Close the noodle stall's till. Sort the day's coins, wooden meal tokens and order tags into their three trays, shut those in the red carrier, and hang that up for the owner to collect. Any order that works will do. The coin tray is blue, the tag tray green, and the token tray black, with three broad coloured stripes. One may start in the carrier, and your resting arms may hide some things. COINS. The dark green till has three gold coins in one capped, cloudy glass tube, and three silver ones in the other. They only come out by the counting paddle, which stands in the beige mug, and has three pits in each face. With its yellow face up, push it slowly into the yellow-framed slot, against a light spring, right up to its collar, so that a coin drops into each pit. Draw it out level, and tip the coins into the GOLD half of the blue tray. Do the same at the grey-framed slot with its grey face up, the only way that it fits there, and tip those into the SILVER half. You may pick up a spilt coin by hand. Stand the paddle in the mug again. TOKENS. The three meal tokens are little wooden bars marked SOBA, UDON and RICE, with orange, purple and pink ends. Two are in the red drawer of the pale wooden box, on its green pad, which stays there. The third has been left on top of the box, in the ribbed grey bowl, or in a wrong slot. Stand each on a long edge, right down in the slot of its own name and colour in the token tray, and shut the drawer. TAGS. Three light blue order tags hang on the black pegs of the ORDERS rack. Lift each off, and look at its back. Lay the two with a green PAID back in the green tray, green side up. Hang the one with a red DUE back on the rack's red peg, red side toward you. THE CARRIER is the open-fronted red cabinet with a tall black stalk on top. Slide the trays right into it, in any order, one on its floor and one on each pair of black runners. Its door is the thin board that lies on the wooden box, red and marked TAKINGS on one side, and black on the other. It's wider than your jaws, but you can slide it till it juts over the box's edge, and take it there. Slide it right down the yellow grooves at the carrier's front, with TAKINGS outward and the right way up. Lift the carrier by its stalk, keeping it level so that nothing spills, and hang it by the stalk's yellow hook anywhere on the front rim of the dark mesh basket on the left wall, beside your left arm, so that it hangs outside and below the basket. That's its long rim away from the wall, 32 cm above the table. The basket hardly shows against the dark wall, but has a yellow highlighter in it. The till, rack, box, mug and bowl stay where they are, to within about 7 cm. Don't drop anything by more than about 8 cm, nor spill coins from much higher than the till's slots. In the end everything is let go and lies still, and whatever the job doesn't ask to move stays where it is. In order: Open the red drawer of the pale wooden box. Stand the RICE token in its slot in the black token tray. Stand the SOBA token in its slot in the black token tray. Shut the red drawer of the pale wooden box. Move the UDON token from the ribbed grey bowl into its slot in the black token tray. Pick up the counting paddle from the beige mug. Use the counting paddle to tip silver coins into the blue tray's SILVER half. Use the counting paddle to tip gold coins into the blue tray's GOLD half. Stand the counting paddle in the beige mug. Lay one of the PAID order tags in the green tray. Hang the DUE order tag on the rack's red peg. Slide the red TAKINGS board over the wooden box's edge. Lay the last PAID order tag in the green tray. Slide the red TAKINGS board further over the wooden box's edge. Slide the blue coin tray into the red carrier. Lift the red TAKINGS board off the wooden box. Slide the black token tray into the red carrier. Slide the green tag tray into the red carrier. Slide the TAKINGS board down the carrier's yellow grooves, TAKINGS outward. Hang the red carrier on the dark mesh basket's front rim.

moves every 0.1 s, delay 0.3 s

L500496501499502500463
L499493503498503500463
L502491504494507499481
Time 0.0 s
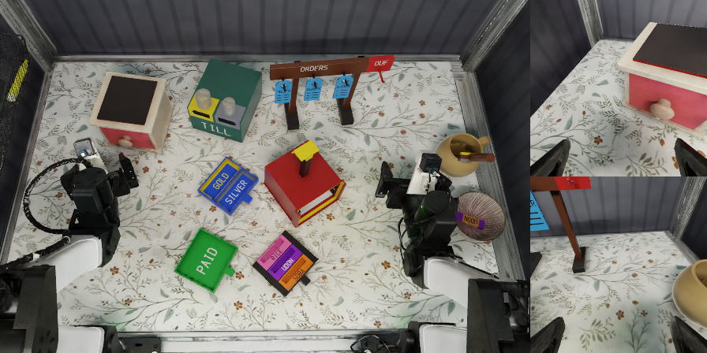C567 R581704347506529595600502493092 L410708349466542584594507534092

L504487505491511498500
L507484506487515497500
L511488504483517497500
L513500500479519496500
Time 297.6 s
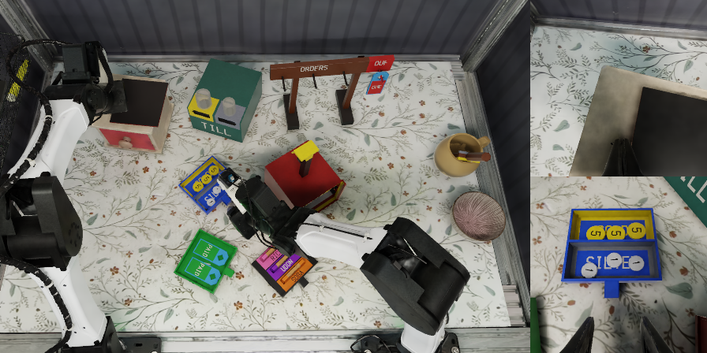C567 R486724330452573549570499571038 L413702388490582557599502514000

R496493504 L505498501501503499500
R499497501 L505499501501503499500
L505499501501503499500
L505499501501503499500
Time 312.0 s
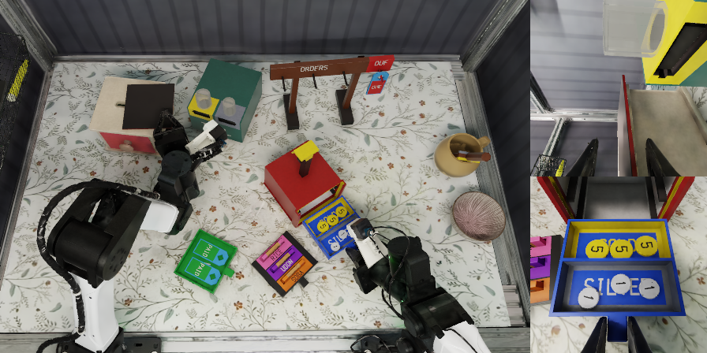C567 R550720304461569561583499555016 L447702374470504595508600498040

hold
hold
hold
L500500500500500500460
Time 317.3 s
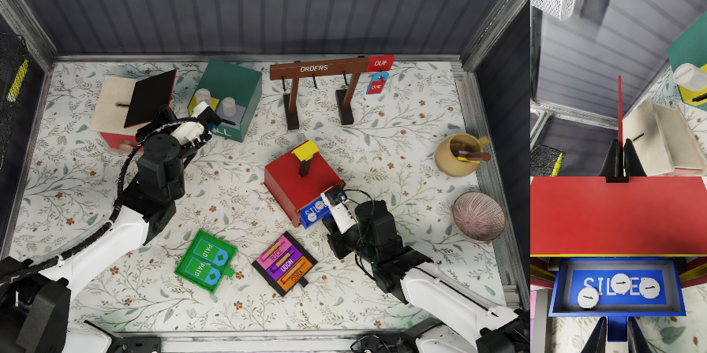C567 R537721322460569560583499556016 L452675362484518597549587492004

R499497503 L508486485491507473497
R501496500502500502500 L509488485491507473497
R503495498504500505500 L510490485491507473497
R505495493508500508500 L509497484489507473497
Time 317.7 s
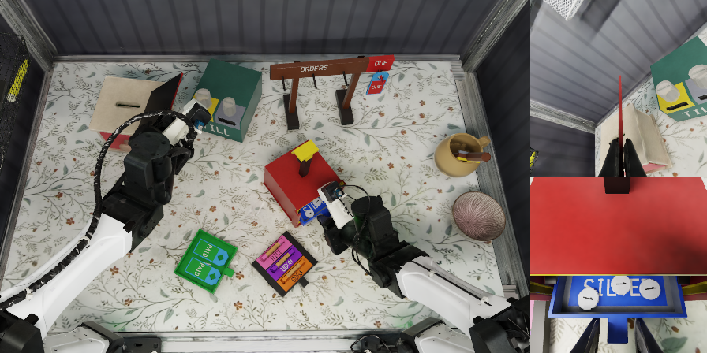C567 R536721323460569560583499556028 L455670357496527596569570483004

R506496488511499510500 L509504483488507473497
R507498488512500510500 L509504483488507473497
R507498490513500510500 L510503483489508473497
R498490504513500509479 L511504483489508473497
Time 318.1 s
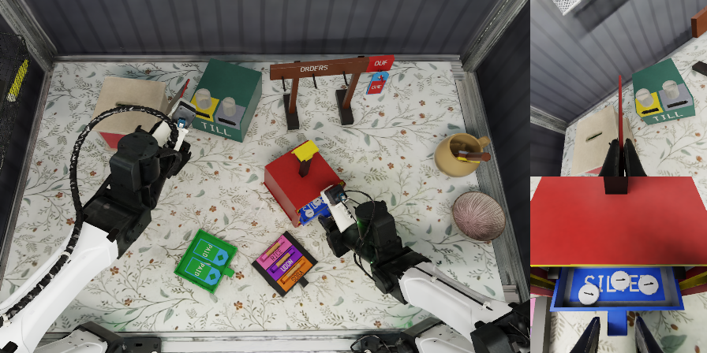C567 R537721322458565563583500556028 L457668352510533594584548474004

R490483515512500507479 L511504483490508474497
R483482523509499505490 L512503483490509473497
R482485525507499504500 L512501483491509473497
R483488526505500503500 L512499484491509473497
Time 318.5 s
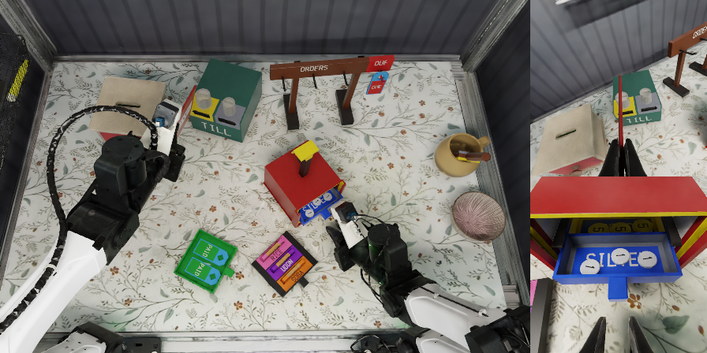C567 R540723318454556569584500555011 L460667348525536590592522466004

R485492523503500502500 L513497484492509473497
R488493519 L513496485493508475497
R490494515 L513497485493508476497
R493496512 L512496487495507482497
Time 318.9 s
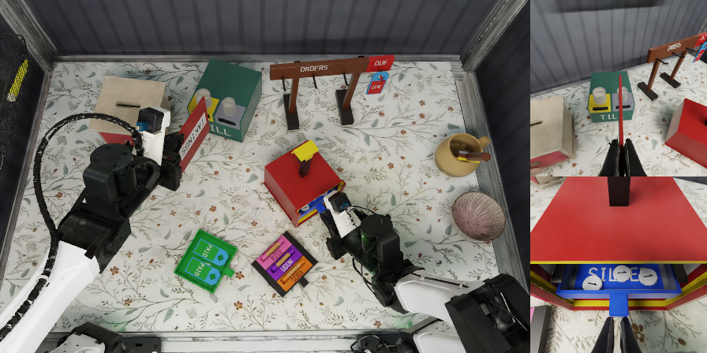C567 R535721324452552571583500556004 L462669343539536585591494460004

R494497510 L509496491496505487497
R496497507 L506495495499504492497
R497497505 L503495497500503495497
R505500495499500499500 L502496498501502498497
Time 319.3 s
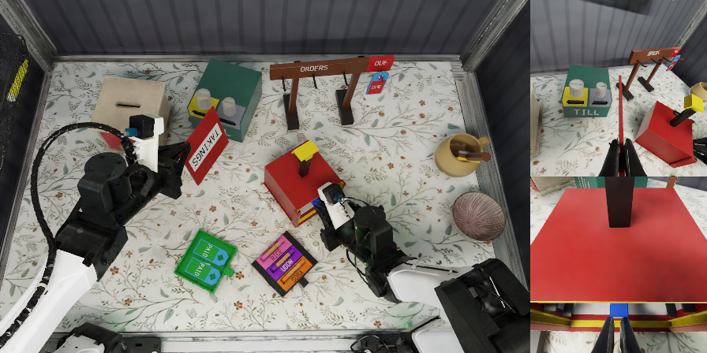C567 R532720328451550571583500556004 L466669338551533580586472457004

R512503486497500498500 L500496499
R516501474497500497500 L500496499
R518502464495500496500 L500496499
R512504456492499493500 L500497500
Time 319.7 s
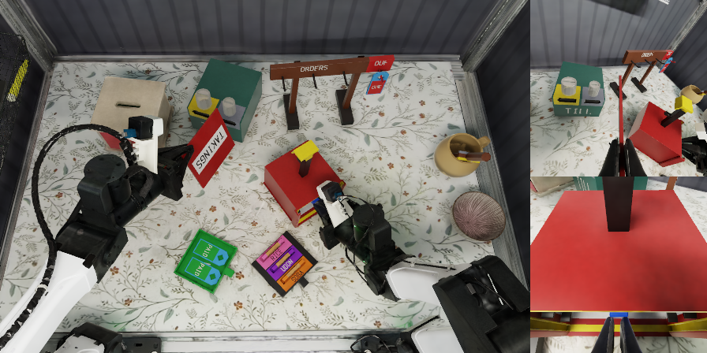C567 R532720329451550572583500556004 L467669338554531578583467456004

R507507452489498491500 L499498500
R504514453486498490500
R506518452484499488534
R507519451483500486534
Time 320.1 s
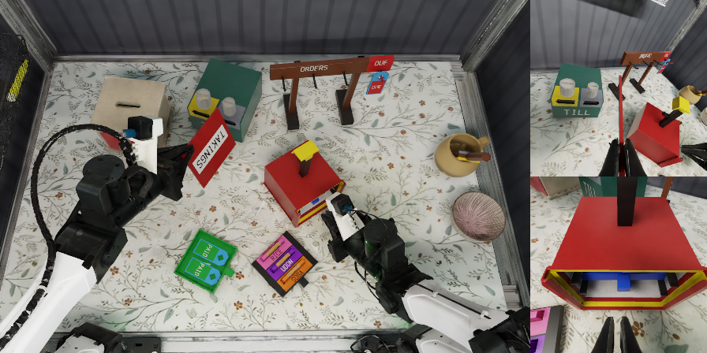C567 R535716321451549573583499556004 L467668337555530578583467455004

R506514453484499486518
R508508455486500486500
R510507456486501485500
R511508456487501485500
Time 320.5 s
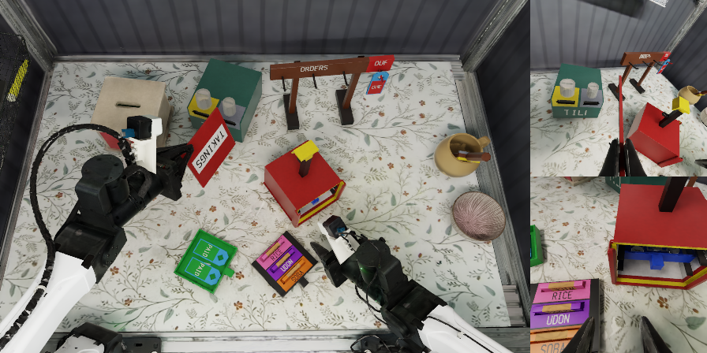C567 R531713306448556565577499563037 L467668337555530578583466455004

R509510457488500485500
R508510462490500486500
R507508472492501488500
R509513489495504491500
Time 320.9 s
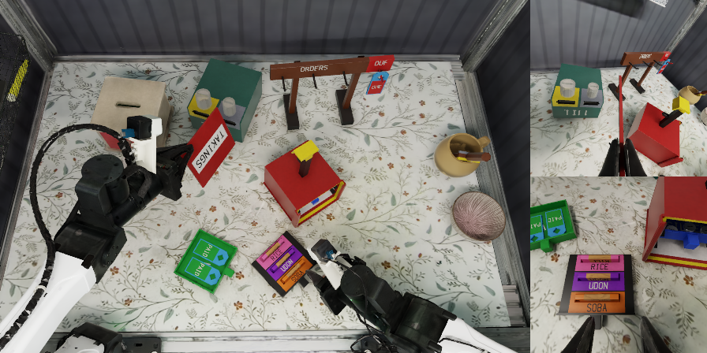C567 R528712291449566554572499569037 L467668337555530578583467455004

R510518501497505493500
R509520505498504495500
R508516504499503496500
R506514503500502497500
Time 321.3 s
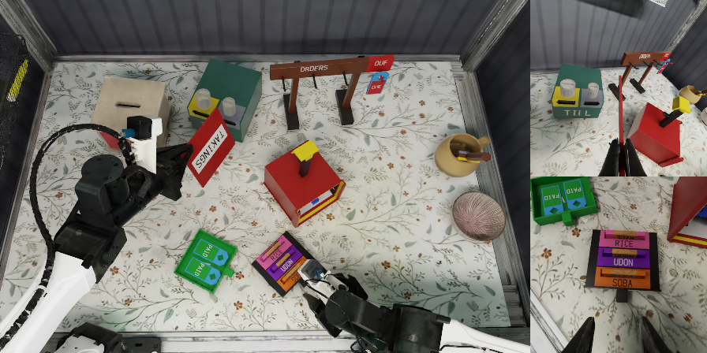C567 R526714282451574547568499573037 L467668337555530578583467455004

R504512503
R505513503500501497500
R504507503500501498500
R501501502501501499500
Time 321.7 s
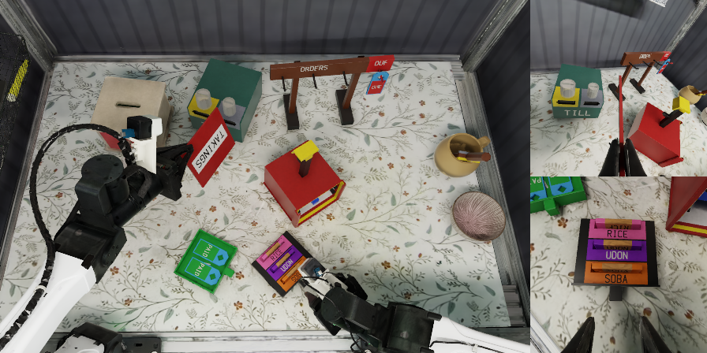C567 R528719283456577547571497571037 L467668337555530578583467455004

R499497502
R499496502501501500500
R501496502
R500495502
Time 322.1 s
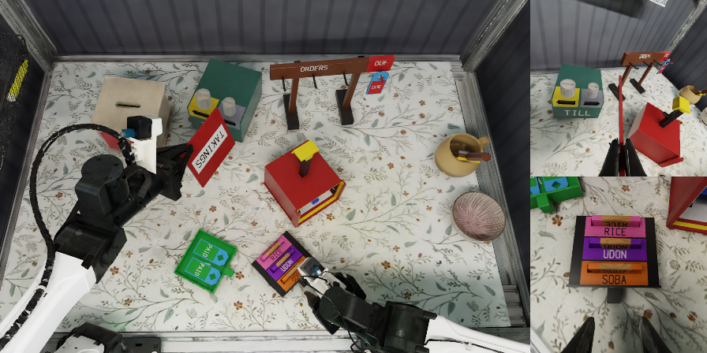C567 R528721283457577547571497570037 L467668337555530578583467455004

R500495502
R500495502
R501495503
R501495503
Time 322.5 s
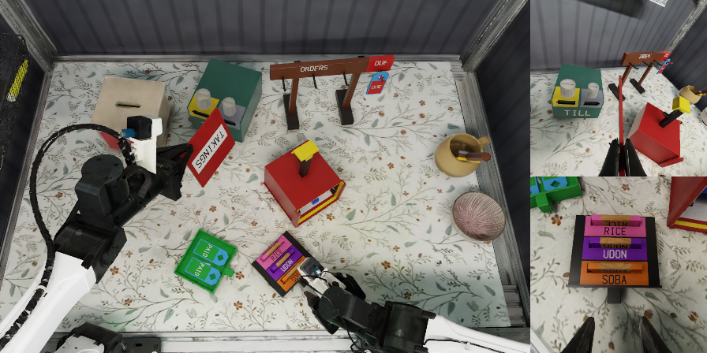C567 R528721283457577547572497570037 L467668337555530578583467455004

R501496502
R501497502
R502500501
R502501500
R502502499
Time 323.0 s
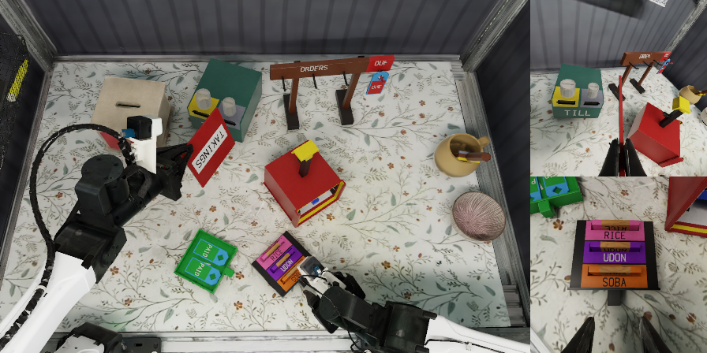C567 R527720284457576548572497569037 L467668337555530578583467455004

R502501499
hold
hold
hold
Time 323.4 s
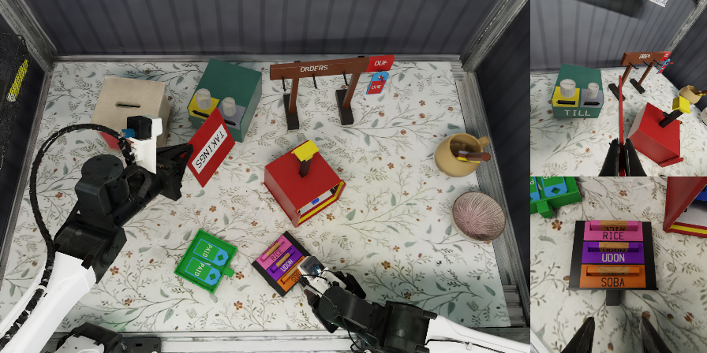C567 R528720284457576549572496569037 L467668337555530578583467455004

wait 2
R496505502499500501500
R493510503498501502500
R489515504498499502500
R487519504499498502500
R488521503499498503500
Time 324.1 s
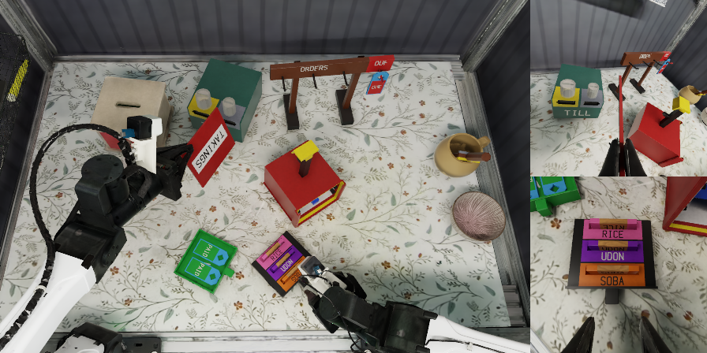C567 R528720284458577549572496569037 L467668337555530578583467455004

R490520502500497503500
R491516503500497503500
R492514503501497503500
R494511501500497502500
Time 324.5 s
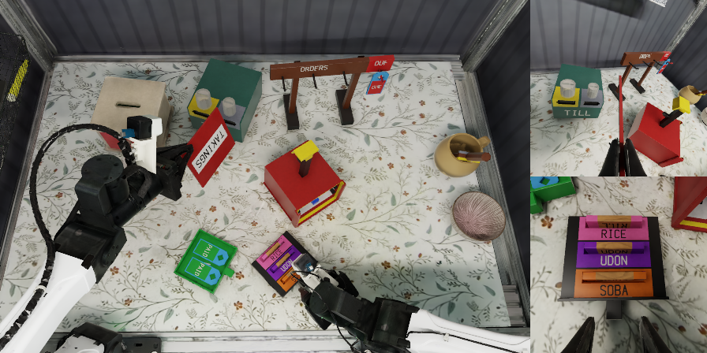C567 R525725286459578548573497568037 L467668337555530578583467455004

R497508499500497502500
R499505498
R500505497500499501500
R502506496500499500463
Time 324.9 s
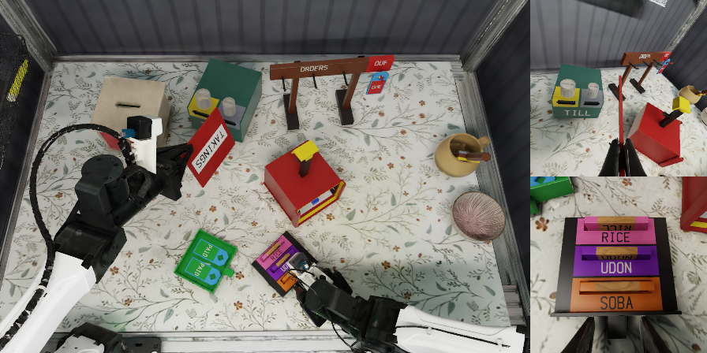C567 R523728287458577548573498568037 L467668337555530578583467455004

R503507496500499500463
R504507497500499499484
R504507496499499498486
R504507496499499498486
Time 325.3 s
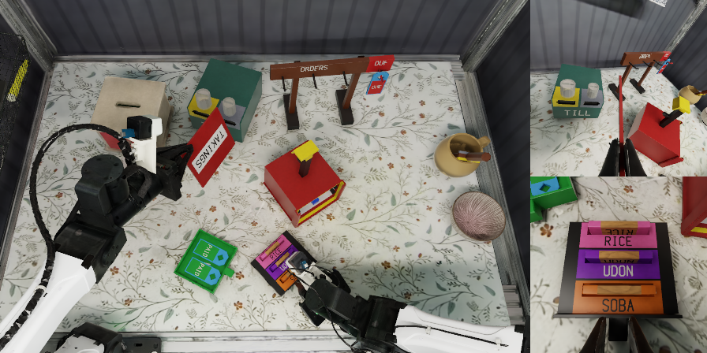C567 R522728287456575549573499568016 L467668337555530578583467455004

R504507496498499498486
R501496497498499499490
R499485499499498499490
R502476498
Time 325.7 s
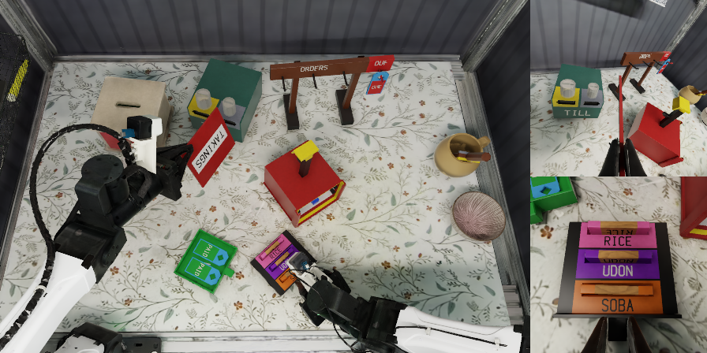C567 R522728288455574550573499568015 L467668337555530578583467455004

R502467499499498500490
R508460493498496503490
R516457488497494504490
R529464489497495504490
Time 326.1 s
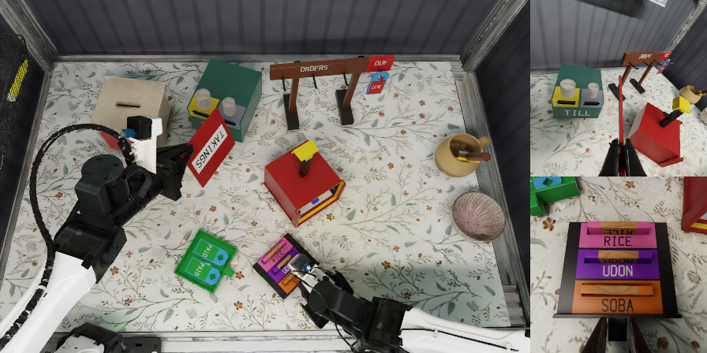C567 R524726286456577547572499570015 L467668337555530578583467455004

R537473492497496502490
R530483495497497499490
R528495501499499498490
R526502508500501497490
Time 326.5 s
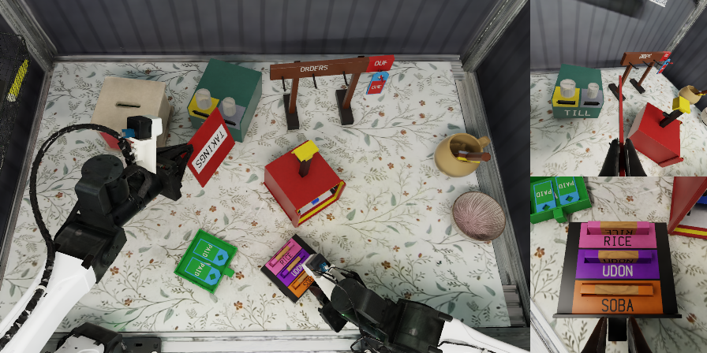C567 R530716283450575544570505571015 L467668337555530578583467455004

R523501513503502500490
R522503520505503500490
R519503524507503501490
R513497523508502502490
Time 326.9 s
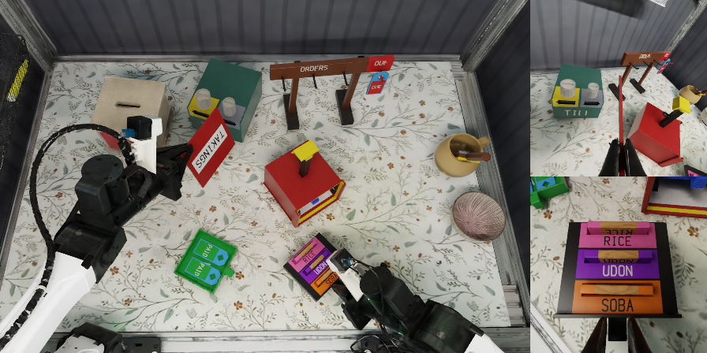C567 R541717285455578544574505567015 L467668337555530578583467455004

R508495525510500503490
R503493526511499503490
R504494527510500503490
R502491524510500503490
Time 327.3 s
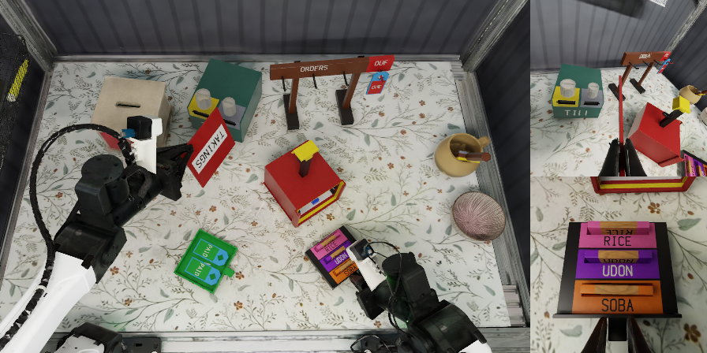C567 R551723290463580547582503558015 L467668337555530578583467455004

R496490522510498503490
R492492520509498503490
R490493519508498503490
R491494518508499503490
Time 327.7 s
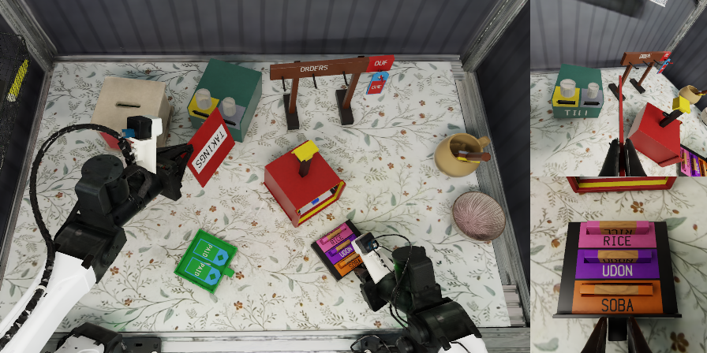C567 R555726294465579550583502555015 L467668337555530578583467455004

R493493514507500502490
R494494513506500502490
R494495513505501502490
R494497514504501502490
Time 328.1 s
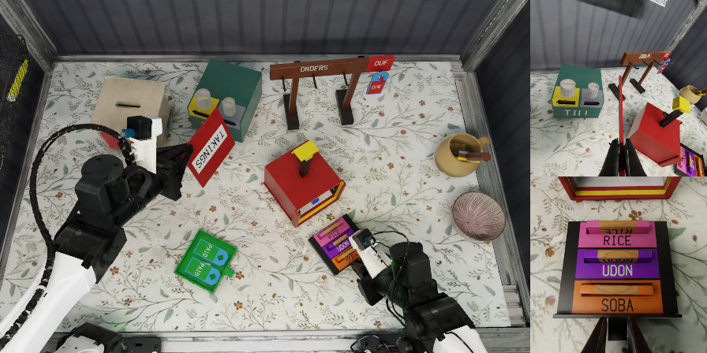C567 R553727297464578552583501556016 L467668337555530578583467455004

R495496512504501502490
R497495509504502502490
R499495506503502502490
R499495504503502501490
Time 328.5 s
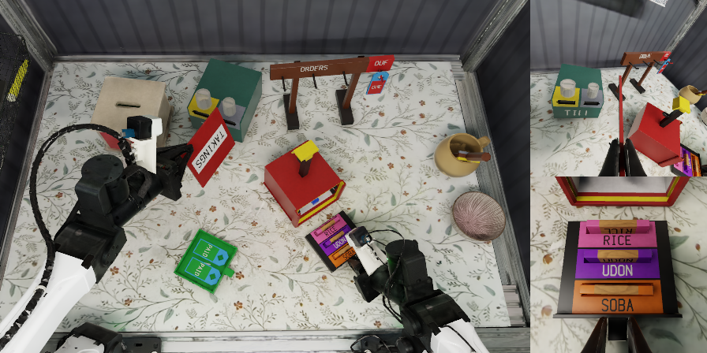C567 R552728299463577553582500557016 L467668337555530578583467455004

R500495504
R500495504
R500495504
R500496504
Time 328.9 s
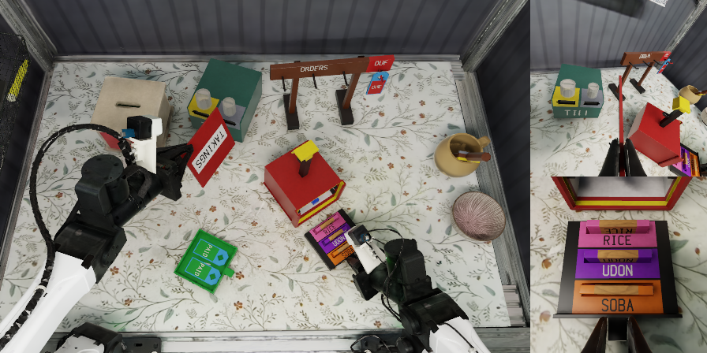C567 R551728300463576554582500557015 L467668337555530578583467455004

R500496503
R500496503
R500497503
R499497502
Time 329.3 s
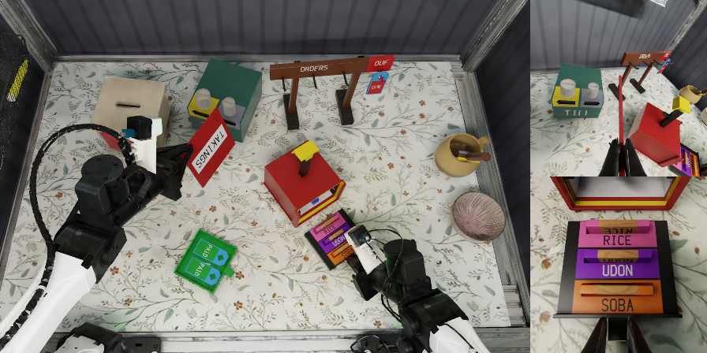C567 R551728300464576554583500556015 L467668337555530578583467455004

R499497502
R499497502
R499497502
R499497502
R499497502
R499497502
R499497502
R499497502
R499498502
R498496504500499500490
R497494507
R495491510500499500490
R494491512499499500490
R493491512
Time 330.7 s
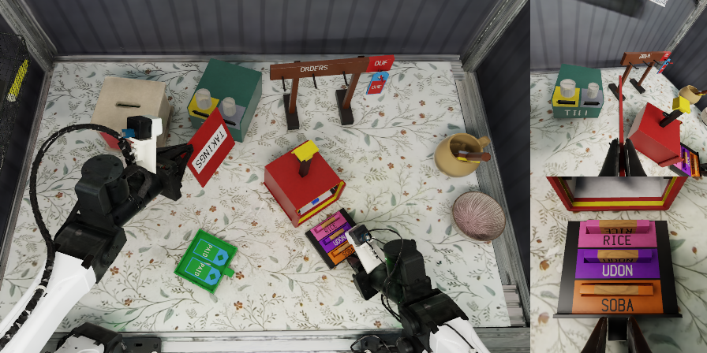C567 R551727301464576555583499555016 L467668337555530578583467455004

R493491511500499500490
R495493508
R497494506
R498496504
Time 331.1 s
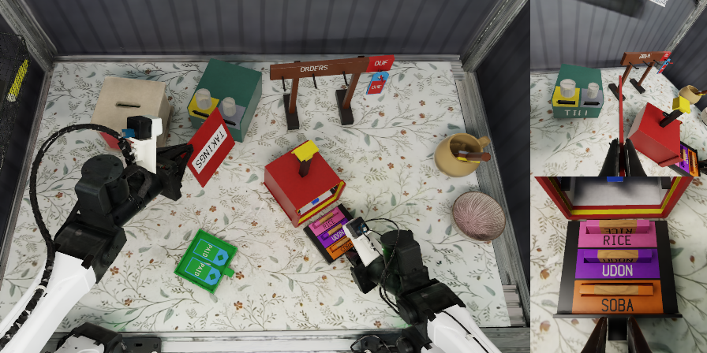C567 R550726303465578552583500556016 L467668337555530578583467455004

R499498502
R499498502
R499498502
R498498502
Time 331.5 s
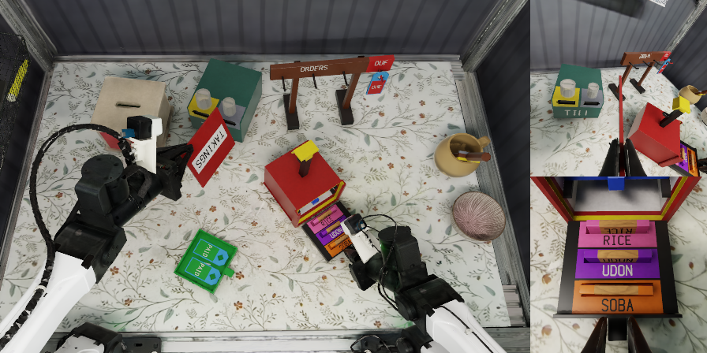C567 R550725304465578552583500556016 L467668337555530578583467455004

R499498502
hold
hold
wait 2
R498499502501500501490
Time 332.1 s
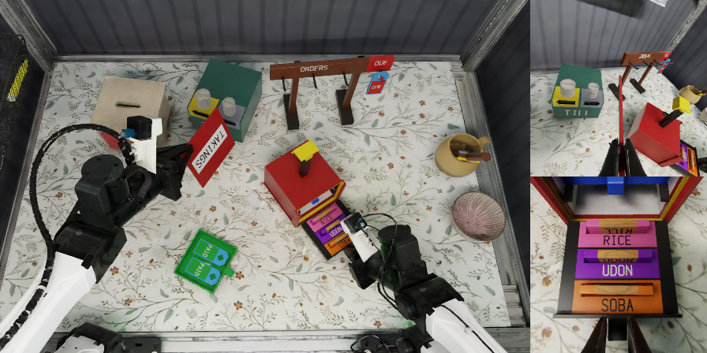C567 R549724305465577552583500556016 L467668337555530578583467455004

R497498505
R496499507502500501490
R495500507
R495500507
R495500508
R495499509
R494499510
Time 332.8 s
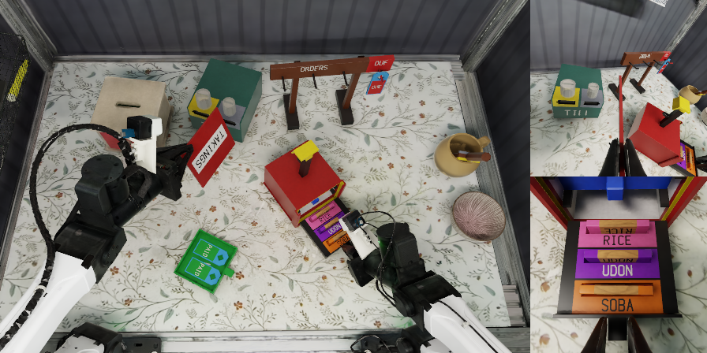C567 R548725306464577553582500557016 L467668337555530578583467455004

R494498510
R496499507
R497500506
R496502506500501500490
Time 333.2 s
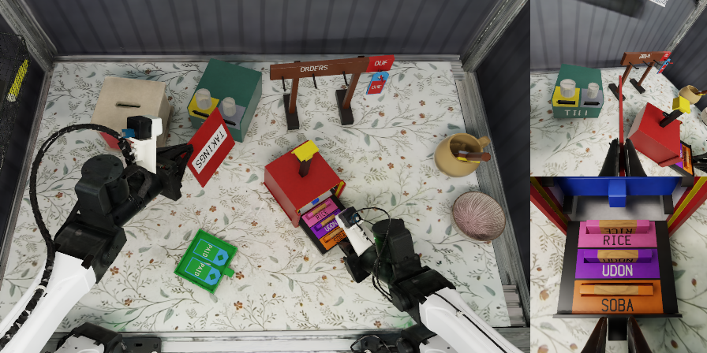C567 R547725308463577553582500557016 L467668337555530578583467455004

R497502504
R499501503
hold
hold
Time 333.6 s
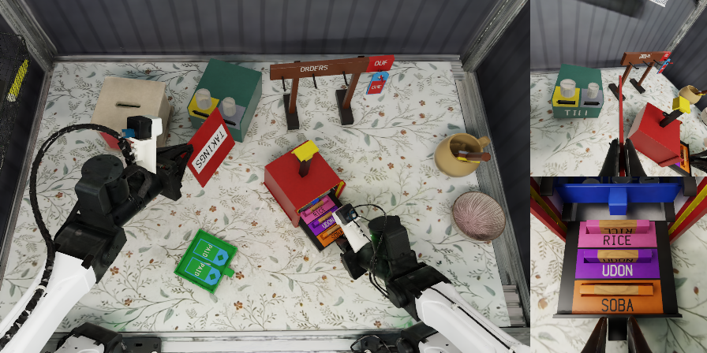C567 R545726310463577553582500557016 L467668337555530578583467455004

hold
hold
R498499505501502500490
R495498510502502500490
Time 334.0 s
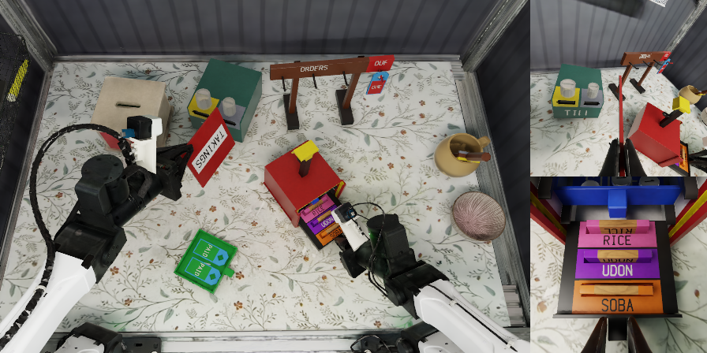C567 R545725311463577553582500557016 L467668337555530578583467455004

R490498516
R488498519
R486498522
R486498522
R486499521
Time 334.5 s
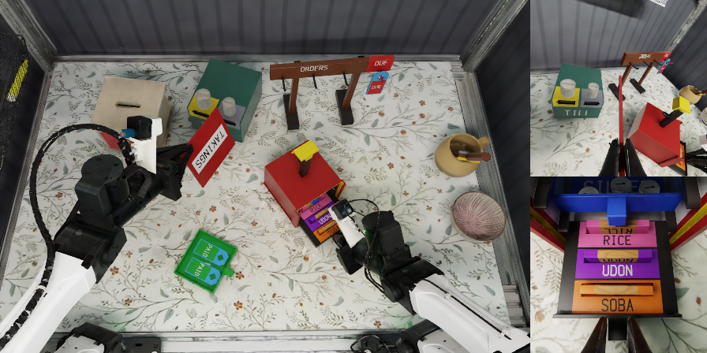C567 R543726313464577553583500556016 L467668337555530578583467455004

R487500521500501500490
R489501518
R490501515
R494501508500500500514
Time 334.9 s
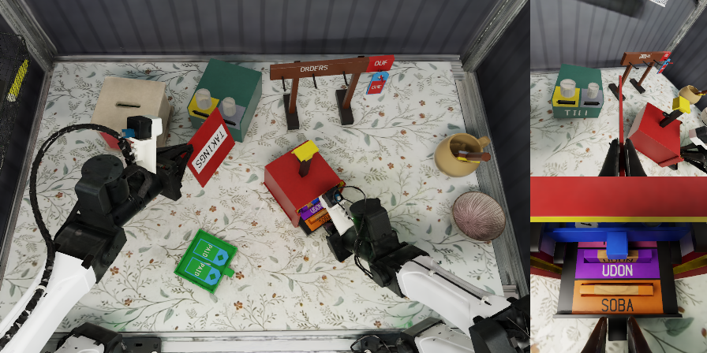C567 R539726320464576554583499556016 L467668337555530578583467455004

R498502503500500500514
R500502500500500499512
R502506496
R503507495497500498500
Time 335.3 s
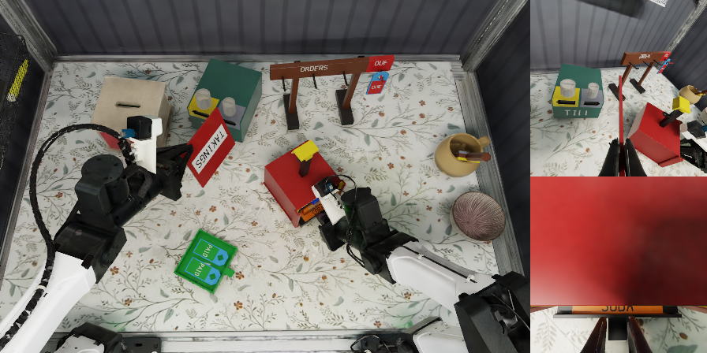C567 R535725325464576554583500556022 L467668337555530578583467455004

R503508494497500498500
R505506492499500501500
R507505490501500504500
R509506486507500508500
R509504485512499511500
R508502486517500513500
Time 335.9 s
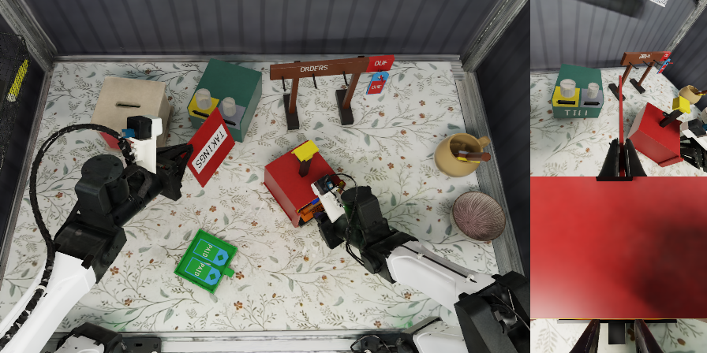C567 R535725326463574556583499556028 L467668337555530578583467455004

R506499490521500515500
R503495496519500513479
R502495500515500511479
R493495508509499506490
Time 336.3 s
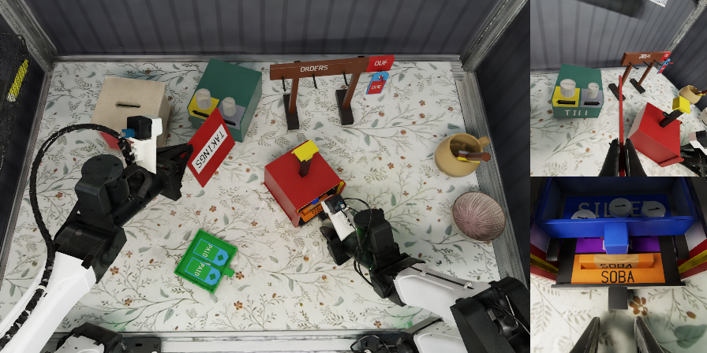C567 R539730319459567561583501555028 L467668337555530578583467455004

R486494517506500503500
R483494521504500502500
R483495523503500501500
R488497518
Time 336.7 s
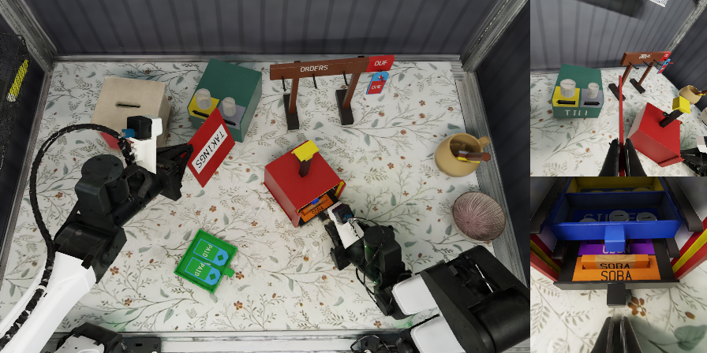C567 R539730319454555570583501555005 L467668337555530578583467455004

R491499513
R494500508
R496503506
R499504502
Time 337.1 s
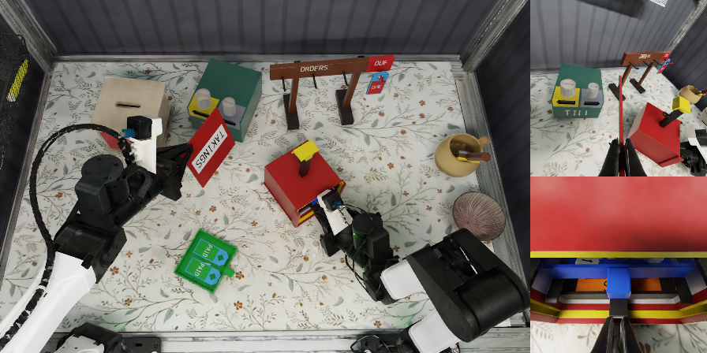C567 R533728327452551571583500556005 L467668337555530578583467455004

R501506499
R508507489497499499500
R515506480497499498500
R513503466496496497500
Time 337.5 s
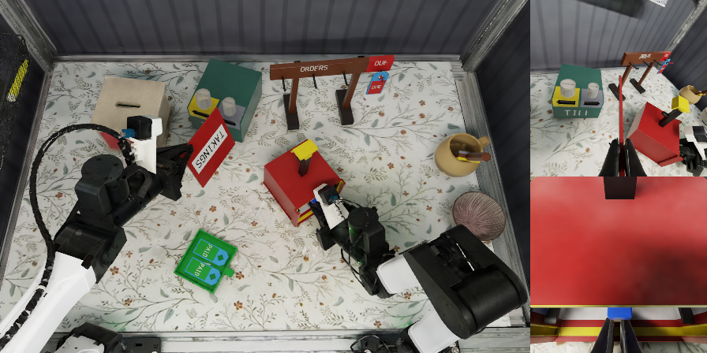C567 R531727330451549572583499556005 L467668337555530578583467455004

R508496456497493497500
R501496466498492498500
R491501465497489496534
R484507461494487493534
